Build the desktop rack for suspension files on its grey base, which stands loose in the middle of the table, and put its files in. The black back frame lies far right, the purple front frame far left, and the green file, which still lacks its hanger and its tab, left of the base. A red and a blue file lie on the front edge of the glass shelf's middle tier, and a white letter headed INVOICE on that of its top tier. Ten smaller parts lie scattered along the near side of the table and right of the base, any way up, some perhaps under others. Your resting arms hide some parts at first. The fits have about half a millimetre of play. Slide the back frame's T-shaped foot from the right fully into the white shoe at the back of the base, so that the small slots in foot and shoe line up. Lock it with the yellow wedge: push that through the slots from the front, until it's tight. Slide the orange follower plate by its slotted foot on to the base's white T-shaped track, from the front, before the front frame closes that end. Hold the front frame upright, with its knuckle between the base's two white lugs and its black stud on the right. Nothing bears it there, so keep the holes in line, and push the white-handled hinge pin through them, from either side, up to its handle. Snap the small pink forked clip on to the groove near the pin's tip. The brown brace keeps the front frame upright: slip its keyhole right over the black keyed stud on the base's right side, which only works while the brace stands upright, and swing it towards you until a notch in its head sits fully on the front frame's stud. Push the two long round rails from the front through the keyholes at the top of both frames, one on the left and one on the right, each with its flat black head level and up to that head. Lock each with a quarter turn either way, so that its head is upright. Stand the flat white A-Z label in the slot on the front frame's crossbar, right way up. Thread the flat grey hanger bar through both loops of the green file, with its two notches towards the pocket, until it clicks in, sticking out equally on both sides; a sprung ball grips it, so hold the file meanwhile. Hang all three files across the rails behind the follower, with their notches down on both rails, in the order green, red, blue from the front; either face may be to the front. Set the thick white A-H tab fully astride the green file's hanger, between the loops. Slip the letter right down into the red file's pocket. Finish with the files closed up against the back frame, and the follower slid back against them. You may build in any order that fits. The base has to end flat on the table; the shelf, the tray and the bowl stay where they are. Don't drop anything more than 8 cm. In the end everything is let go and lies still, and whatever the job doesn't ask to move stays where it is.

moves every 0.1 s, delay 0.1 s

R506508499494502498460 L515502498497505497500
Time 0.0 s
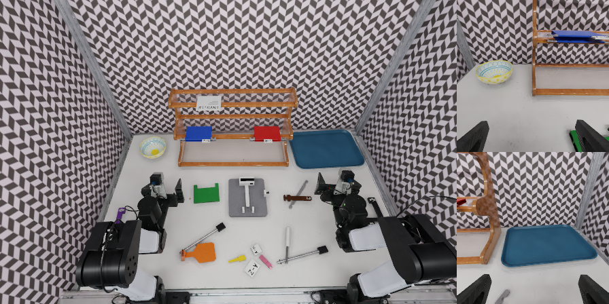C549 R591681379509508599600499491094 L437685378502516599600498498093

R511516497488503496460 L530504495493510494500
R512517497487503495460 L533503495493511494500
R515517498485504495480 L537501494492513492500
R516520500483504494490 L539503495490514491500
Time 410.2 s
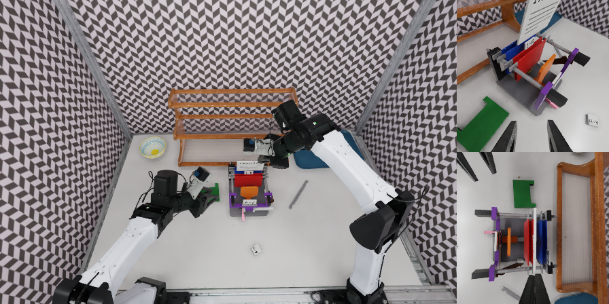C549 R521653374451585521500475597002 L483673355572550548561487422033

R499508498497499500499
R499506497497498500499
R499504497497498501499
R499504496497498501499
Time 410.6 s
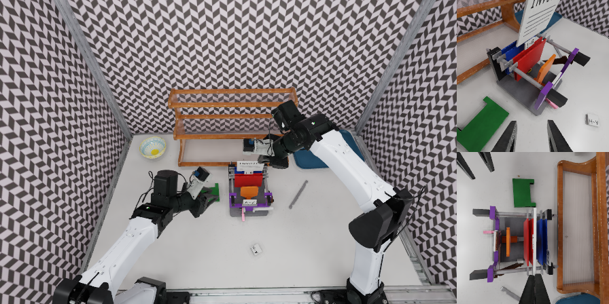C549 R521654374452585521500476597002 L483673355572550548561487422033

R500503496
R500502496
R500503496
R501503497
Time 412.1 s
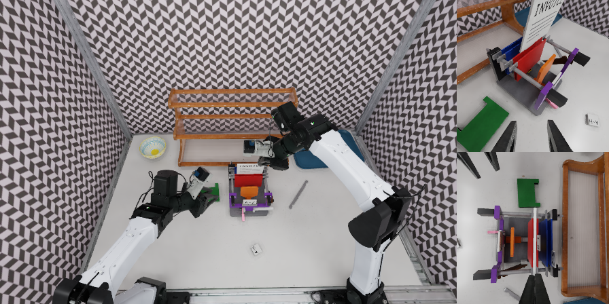C549 R521656373451585517498480598002 L483673355572550548561487422033

R498506505
R498505505
R498500505500500501499
R498498505500500501499
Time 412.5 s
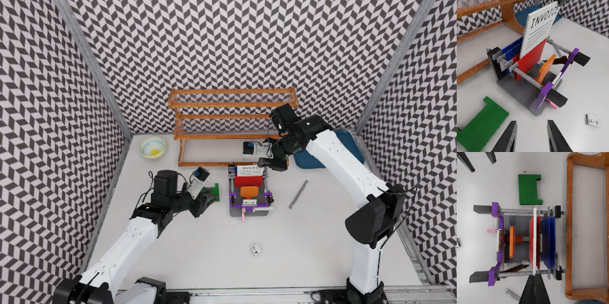C549 R521660374452587514498483599002 L483673355572550548561487422033

R498498504
R498497503
R498494501
R498492501
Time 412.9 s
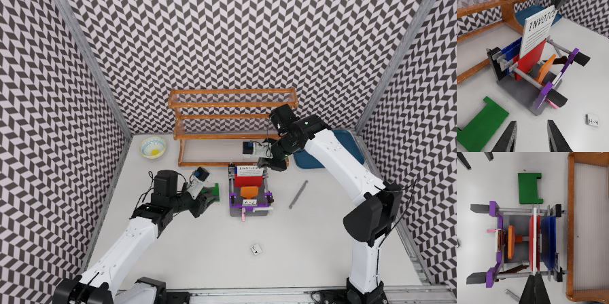C549 R521661375452587513499484599002 L483673355572550548561487422033

R498492501
R498492501
R498493501
R499495501
R499497500
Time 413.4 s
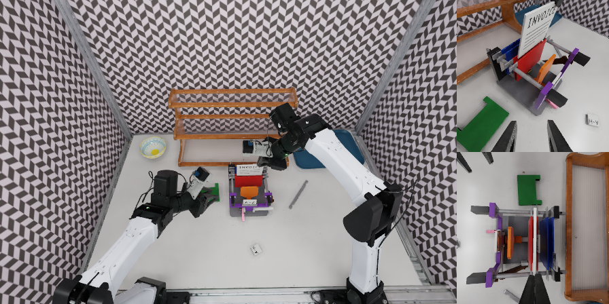C549 R521660375452586514499483599002 L483673355572550548561487422033

R500498500
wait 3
R500500500
R499501500
R500502501499499500499
R500503501
R500503501
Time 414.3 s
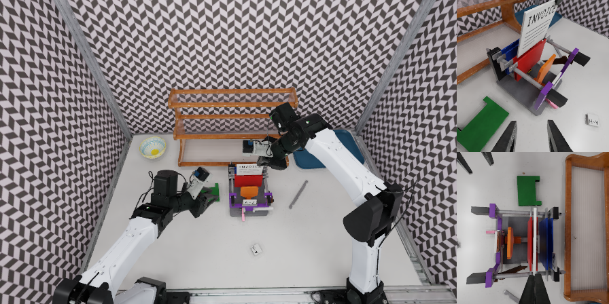C549 R520659375451586514498483599002 L483673355572550548561487422033

R500505501
R500505501
R501505501
R501504502
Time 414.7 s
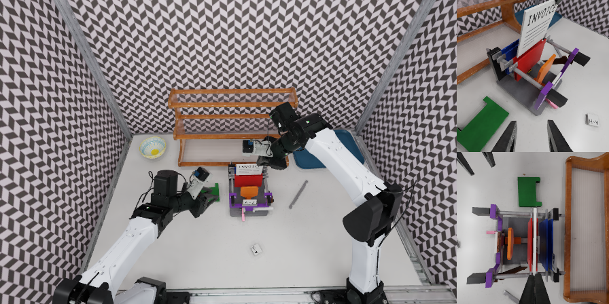C549 R520659375451586514498483599002 L483673355572550548561487422033

R501503501
R500503501
R499502501499500500499
R499503501
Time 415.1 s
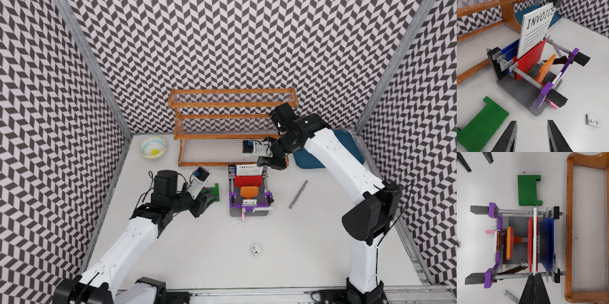C549 R520661376451586513498484599002 L483673355572550548561487422033

R500504501498500500499
R500504501
R500504502
R500504502499500500499
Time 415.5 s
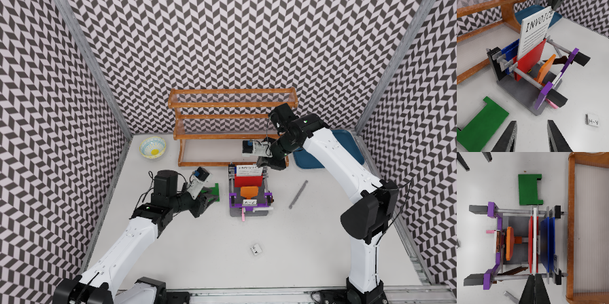C549 R520662376452587511498486599002 L483673355572550548561487422033

R500503502
R500502502
hold
hold
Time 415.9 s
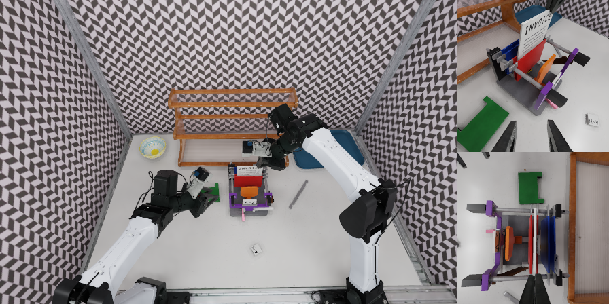C549 R520663377452587510498487599002 L483673355572550548561487422033

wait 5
R499503500498500500499
R499506500497500501499
R499509501496500501499
R500511501496500501499
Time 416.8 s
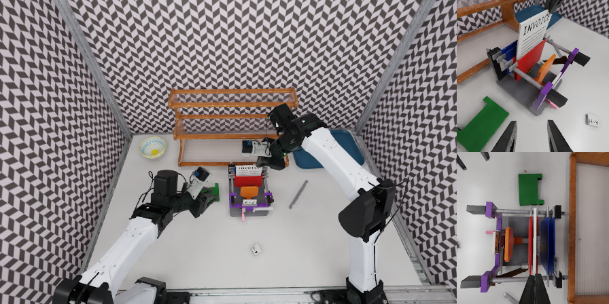C549 R520664377451587509498488599002 L483673355572550548561487422033

R500514501495500500499
R499515501495500500499
R500516501495500500499
R500516500495500500499
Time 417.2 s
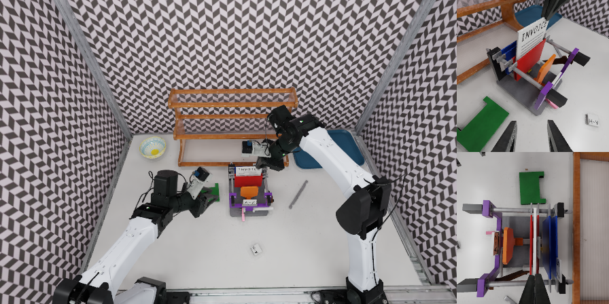C549 R520667378451587506498492600002 L483673355572550548561487422033

R500515500495500500499
R500517500495500499499
R500518502496500499499
R500516504497500500499
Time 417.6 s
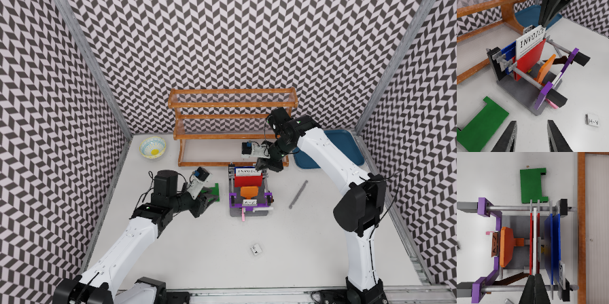C549 R520671379451587503498496600002 L483673355572550548561487422033

R500512504
R499511502
R499512501
R500514498498499499499
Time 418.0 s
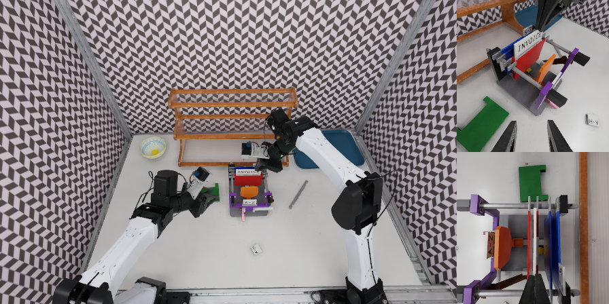C549 R520674380450587501499498600002 L483673355572550548561487422033

R501514496
R502513496497500499499
R502512496
R501506497
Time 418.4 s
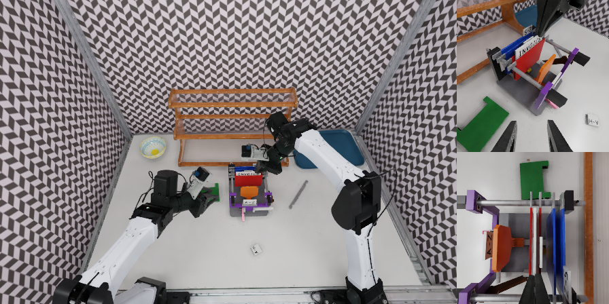C549 R520676379451587500498499600002 L483673355572550548561487422033

R500505497
R501506497
R501506497
R501506496
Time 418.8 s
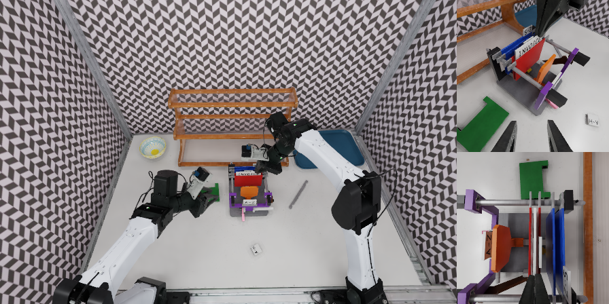C549 R520677379451587500498499600002 L483673355572550548561487422033

R501504497
hold
hold
R500500498
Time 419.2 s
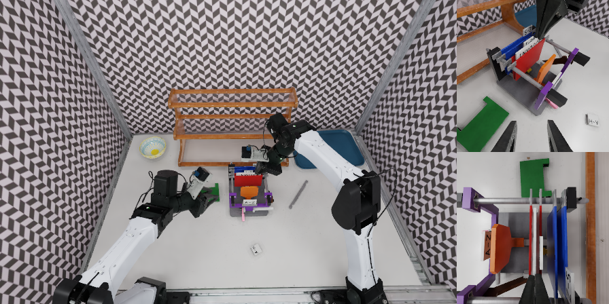C549 R520678379451587499498500600002 L483673355572550548561487422033

R500500498
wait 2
R501500500501500499520
R501500500501500499520
R501499500501500499515
R501495502
R500495503
